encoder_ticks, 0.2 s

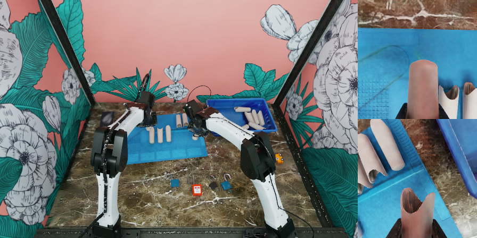R joints 34 133 115 -52 17 56, 468 -45 86, 44 -5 -90, -39 -91 -14, 30. L joints -12 126 102 -41 -5 -18, 517 209 82, 43 -1 -90, 12 -99 6, 29. Camera -119 64 891, 64 -1 -77, -1 -100 1
2437,3560,3359,1457,2245,2686,30,1908,3477,3206,1583,1993,1838,29

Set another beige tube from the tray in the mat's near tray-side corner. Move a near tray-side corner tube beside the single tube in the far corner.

2473,3515,3309,1495,2262,2643,8,1963,3463,3205,1608,2041,1905,9
